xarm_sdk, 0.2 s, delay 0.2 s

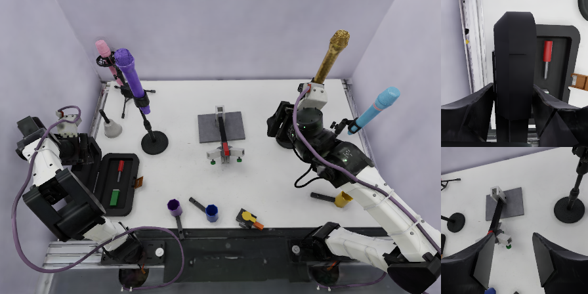R 289 -149 335, 91 16 -37, 4 -95 -31, 52. L 284 487 142, 52 -6 -85, 2 -100 8, 51. Camera -157 12 948, 51 1 -86, -1 -100 -1
right.set_servo_cartesian([289.2, -149.2, 334.5, -140.0, -61.1, -33.7])
right.set_gripper_position(483)
left.set_servo_cartesian([283.6, 486.6, 141.9, 174.9, -31.1, 3.7])
left.set_gripper_position(469)

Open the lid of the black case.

right.set_servo_cartesian([289.3, -149.2, 334.5, -139.9, -61.2, -33.8])
right.set_gripper_position(460)
left.set_servo_cartesian([295.4, 498.5, 150.5, 178.3, -34.5, 1.1])
left.set_gripper_position(476)
